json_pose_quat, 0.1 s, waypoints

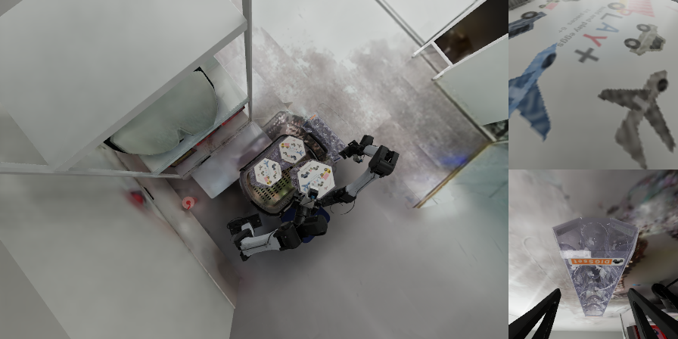R 281 -529 49, 24 10 -96, -41 91 -1, 94. L 145 -39 611, 64 -53 -56, -60 -80 8, 73. Camera 257 165 1449, 5 -1 -100, -29 -96 0
{"right": {"position": [0.281, -0.529, 0.049], "rotation": [0.131, -0.209, 0.969, 0.023], "gripper": 0.094}, "left": {"position": [0.145, -0.039, 0.611], "rotation": [0.179, 0.844, -0.262, 0.432], "gripper": 0.073}}

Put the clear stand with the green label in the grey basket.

{"right": {"position": [0.286, -0.529, 0.035], "rotation": [0.126, -0.208, 0.970, 0.026], "gripper": 0.095}, "left": {"position": [0.145, -0.036, 0.623], "rotation": [0.193, 0.832, -0.250, 0.457], "gripper": 0.032}}
